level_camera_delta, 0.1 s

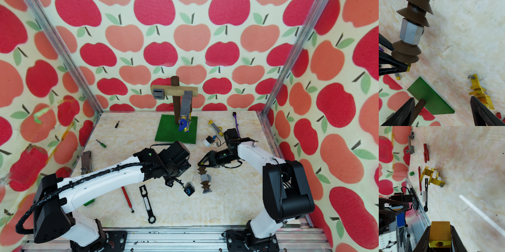R 56 680 340, -83 56 -5, 52 80 29, 24. L -41 646 296, 30 89 34, -74 44 -50, 75. Camera 798, 0 76 65, 100 0 0

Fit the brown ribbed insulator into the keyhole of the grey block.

R495478499503499509476 L535473484514529497499
